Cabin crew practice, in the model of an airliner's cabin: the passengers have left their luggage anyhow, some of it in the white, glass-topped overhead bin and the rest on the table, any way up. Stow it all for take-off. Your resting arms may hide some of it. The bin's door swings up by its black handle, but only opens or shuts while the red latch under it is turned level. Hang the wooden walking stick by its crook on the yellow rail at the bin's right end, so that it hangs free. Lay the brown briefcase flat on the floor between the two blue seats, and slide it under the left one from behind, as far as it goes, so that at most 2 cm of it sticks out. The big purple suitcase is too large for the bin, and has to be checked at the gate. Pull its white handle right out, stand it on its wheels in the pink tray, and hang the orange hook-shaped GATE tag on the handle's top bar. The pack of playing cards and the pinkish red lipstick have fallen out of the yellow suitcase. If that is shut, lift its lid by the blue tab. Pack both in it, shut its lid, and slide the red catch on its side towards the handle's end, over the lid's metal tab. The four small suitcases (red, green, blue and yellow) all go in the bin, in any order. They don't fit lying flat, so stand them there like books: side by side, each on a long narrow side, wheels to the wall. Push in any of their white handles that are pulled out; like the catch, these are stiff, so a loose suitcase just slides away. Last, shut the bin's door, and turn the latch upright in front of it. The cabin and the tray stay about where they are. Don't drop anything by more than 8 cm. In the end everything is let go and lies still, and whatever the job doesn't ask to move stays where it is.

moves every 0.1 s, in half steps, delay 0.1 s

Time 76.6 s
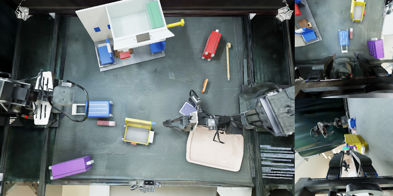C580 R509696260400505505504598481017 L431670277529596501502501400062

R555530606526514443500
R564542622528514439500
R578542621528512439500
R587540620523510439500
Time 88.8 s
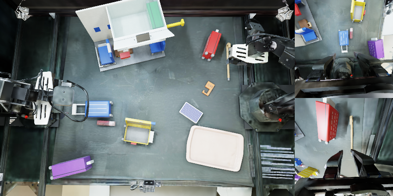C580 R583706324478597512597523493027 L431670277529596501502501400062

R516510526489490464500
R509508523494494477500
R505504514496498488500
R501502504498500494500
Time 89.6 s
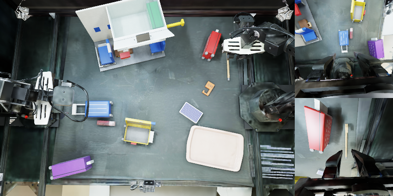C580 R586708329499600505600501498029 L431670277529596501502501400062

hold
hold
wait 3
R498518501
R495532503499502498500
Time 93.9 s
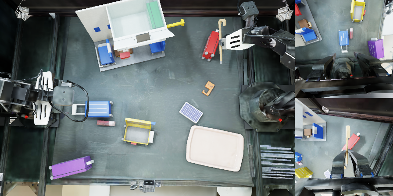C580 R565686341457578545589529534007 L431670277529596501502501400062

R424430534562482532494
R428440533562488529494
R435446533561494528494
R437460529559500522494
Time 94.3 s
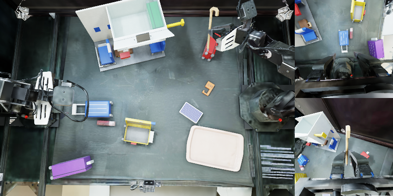C580 R551674347439548563579529554007 L431670277529596501502501400062

R441470527555506520494
R446484524552512515494
R450494523553514506494
R457506518546514499494
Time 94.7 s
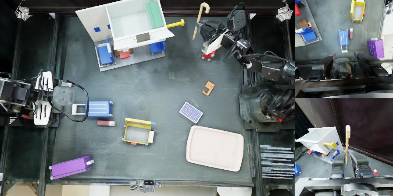C580 R540668351437517576578517561007 L431670277529596501502501400062

R461514518538514495494
R468518517524510493494
R475522513513506494494
R485510510505504497494
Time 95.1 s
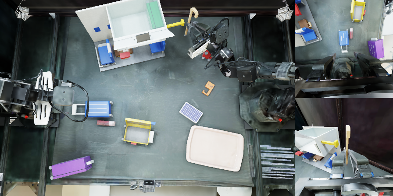C580 R533673353442505582582502558007 L431670277529596501502501400062

R493498507
R496492505
R498490504
R496490505
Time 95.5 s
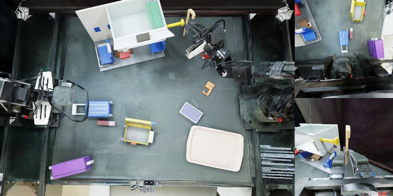C580 R533675354443506582582500557007 L431670277529596501502501400062

R498490504
R498490504
R500496503
hold
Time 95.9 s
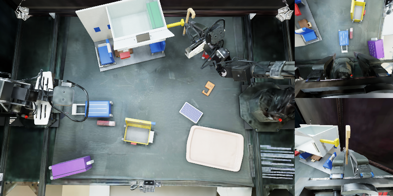C580 R532674354443505582582500557007 L431670277529596501502501400062

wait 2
R479494491503506500494
R457492477506512501494
R442496470504514499494
R443502471502516499494
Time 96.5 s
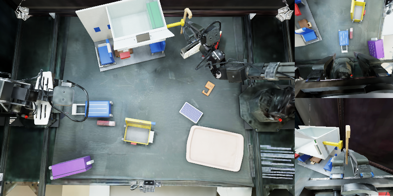C580 R528672353448502585585499552007 L431670277529596501502501400062

R455508481498518501494
R461514483498516504494
R475512488500508503494
R487518492
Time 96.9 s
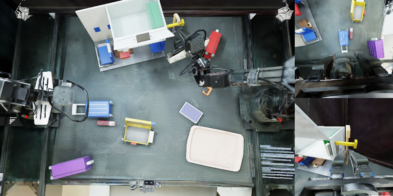C580 R520674349456502590590499544007 L431670277529596501502501400062

R497522495
R497524492498500501494
R497516492
R494514492
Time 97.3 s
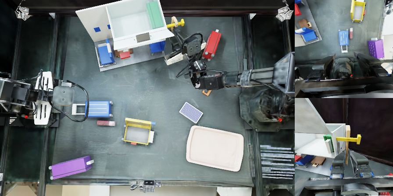C580 R519677349457502590590499543007 L431670277529596501502501400062

R499516496
R498516494
R497516492
R498518494497498500494
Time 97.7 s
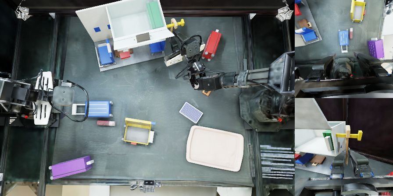C580 R519680349458502590591499543007 L431670277529596501502501400062

R497514492
R498508494
R498504494
R499504496
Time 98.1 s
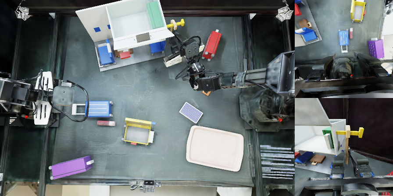C580 R519681349457503590590499543007 L431670277529596501502501400062

R498504494
R501502494
hold
R503504498
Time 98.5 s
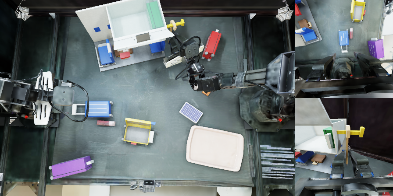C580 R519681348457503590590499543007 L431670277529596501502501400062

hold
hold
hold
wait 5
R500498500500500500517
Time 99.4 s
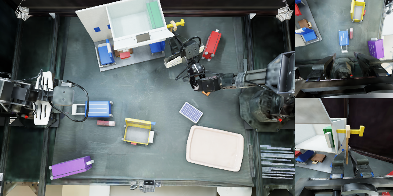C580 R519682348456503590590499544007 L431670277529596501502501400062

R501498502500500500517
R498498501501500502513
R498496501
hold
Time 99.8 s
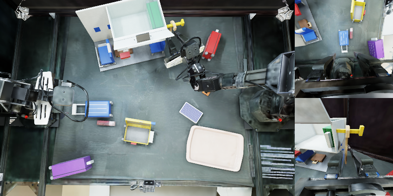C580 R519682348456503590590499544022 L431670277529596501502501400062

hold
hold
R507496468
R517496437500498500500
R526506433495492489500
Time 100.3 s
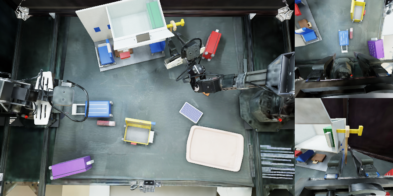C580 R520682345457503590590500543022 L431670277529596501502501400062

R534518447489488481500
R544530479484478463505
R549536497480468451505
R555530508484460445506
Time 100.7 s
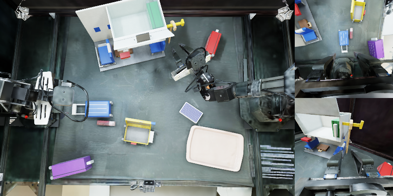C580 R524684336447516584583490554025 L431670277529596501502501400062

R559526515488460448500
R559522510495458447505
R556520507498456448500
R554520504500456448506
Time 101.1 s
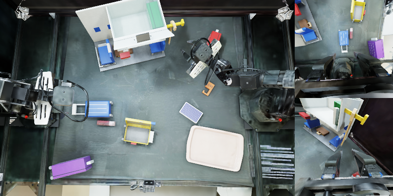C580 R532687338437539567560469574032 L431670277529596501502501400062

R553520506503456449505
R551520506503456449506
R552520505505456448500
R545512508504456451505
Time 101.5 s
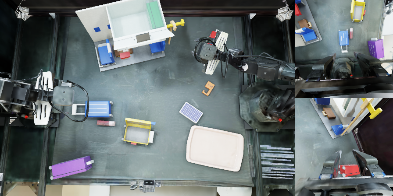C580 R540690338435557550523452585039 L431670277529596501502501400062

R540508508504458453500
R540508511504456453506
R537506511502454454505
R537504511498454455506
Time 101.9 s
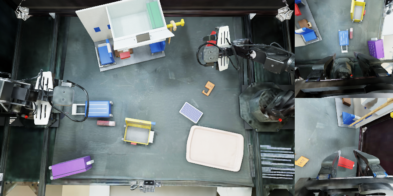C580 R547692338442574535483447583045 L431670277529596501502501400062

R534504510497456453500
R536510509494456453505
R534510510491454453500
R537510511487454453506
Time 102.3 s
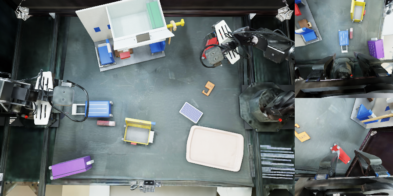C580 R553692338458588521446457572051 L431670277529596501502501400062

R535508512485454454505
R534506513484454457506
R532506514484454457500
R526506516485462462506
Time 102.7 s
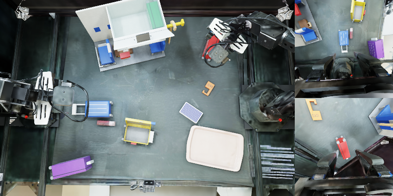C580 R559694339480598505418480553058 L431670277529596501502501400062

R520506518487468468500
R508506519492478479500
R500506517495486486500
R495504511495492493500
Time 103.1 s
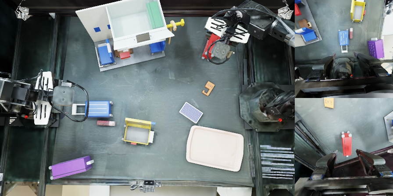C580 R562695342497600499408497538062 L431670277529596501502501400062

R496504505496494498500
R497504502
R498504501
R498504501
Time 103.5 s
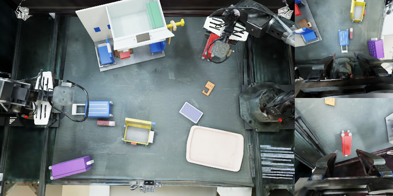C580 R562695343498600499407499536062 L431670277529596501502501400062

R498504501
R499504498
hold
hold
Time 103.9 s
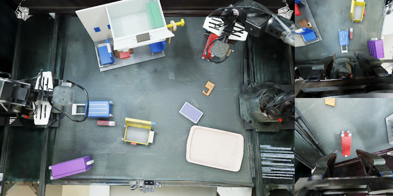C580 R562695343499600497406500535062 L431670277529596501502501400062

hold
hold
R500520507
R499534513502500499500
R502542513
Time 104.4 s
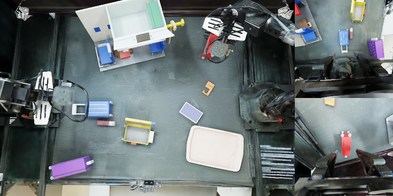C580 R561697343498600497406500535062 L431670277529596501502501400062

R506532505
R509530499
R511530495
R510530493
